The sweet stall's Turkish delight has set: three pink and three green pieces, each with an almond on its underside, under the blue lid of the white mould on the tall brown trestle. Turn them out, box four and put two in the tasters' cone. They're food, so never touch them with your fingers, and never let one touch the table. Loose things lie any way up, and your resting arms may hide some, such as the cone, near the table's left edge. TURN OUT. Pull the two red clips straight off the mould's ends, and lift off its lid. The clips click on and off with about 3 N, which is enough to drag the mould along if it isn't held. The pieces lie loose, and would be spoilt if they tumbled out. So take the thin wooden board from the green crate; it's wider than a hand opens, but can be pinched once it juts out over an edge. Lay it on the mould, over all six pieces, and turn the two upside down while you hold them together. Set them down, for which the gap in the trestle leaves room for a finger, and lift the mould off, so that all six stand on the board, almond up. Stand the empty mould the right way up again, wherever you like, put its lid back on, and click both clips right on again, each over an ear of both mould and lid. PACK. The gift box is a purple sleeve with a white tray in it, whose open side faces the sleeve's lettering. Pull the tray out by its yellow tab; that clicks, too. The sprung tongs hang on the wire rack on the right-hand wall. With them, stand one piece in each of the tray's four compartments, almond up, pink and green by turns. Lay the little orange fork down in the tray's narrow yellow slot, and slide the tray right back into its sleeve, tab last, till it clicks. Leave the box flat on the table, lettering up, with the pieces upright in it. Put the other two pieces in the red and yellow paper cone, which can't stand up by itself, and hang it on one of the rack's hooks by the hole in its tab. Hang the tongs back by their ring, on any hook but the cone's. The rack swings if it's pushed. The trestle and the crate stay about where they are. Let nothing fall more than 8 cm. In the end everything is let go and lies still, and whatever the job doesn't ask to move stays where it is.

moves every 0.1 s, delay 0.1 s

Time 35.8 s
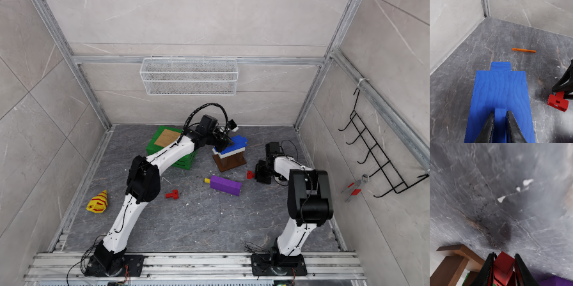C550 R552719380477591533479529407020 L521687409576558530538499407012

R501511500500500497490
R501508501500500497490
R501505501500500497490
R501504500
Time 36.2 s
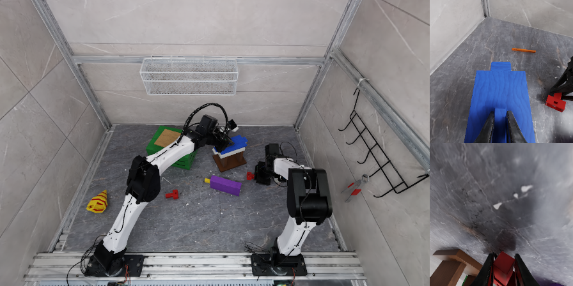C550 R552721380477591533479529407020 L521687409576558530538499407012

R501504500500500497490
R501504500500500497490
R501504499
R501504499
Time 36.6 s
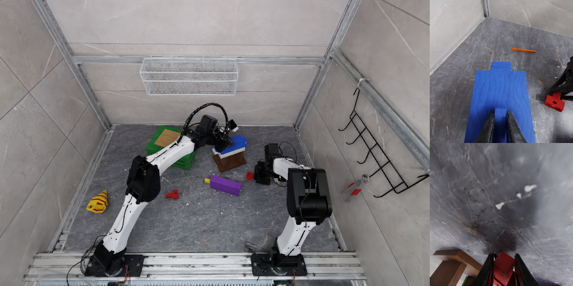C550 R552721380478591534479529407020 L521687409576558530538499407012

R502502499
hold
hold
hold
